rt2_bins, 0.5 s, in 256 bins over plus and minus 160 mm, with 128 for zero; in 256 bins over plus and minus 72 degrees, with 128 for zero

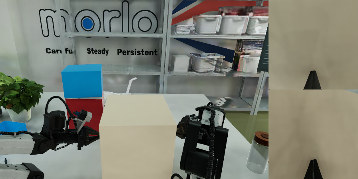R 199 -235 203, 51 78 -36, -11 -36 -93, 0. L 155 67 198, 24 -96 -12, -97 -24 -2, 0. Camera -493 -81 638, 94 1 -34, 2 -100 1

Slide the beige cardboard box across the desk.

0 126 139 132 133 129 139 255 155 163 121 128 128 137 100
